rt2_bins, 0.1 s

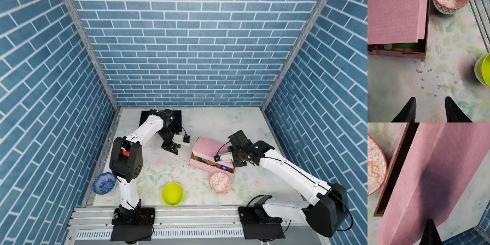R 244 -186 151, 39 6 -92, 91 13 40, 0. L 290 97 150, -23 -45 -86, -95 29 10, 39. Camera -135 77 889, 64 -2 -77, -1 -100 1

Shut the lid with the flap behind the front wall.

0 126 129 122 127 127 128 255 128 128 128 128 128 129 146
